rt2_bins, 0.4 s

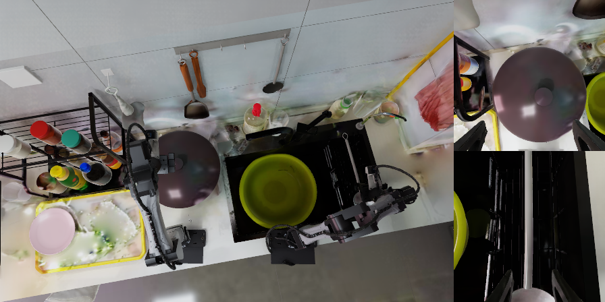R 221 -533 55, 55 11 -83, 19 -98 0, 43. L 274 277 312, 50 0 -87, 1 -100 1, 93. Camera -4 11 1423, 26 2 -97, 0 -100 -2

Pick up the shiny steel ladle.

0 128 128 128 128 128 128 139 128 128 128 128 128 128 0
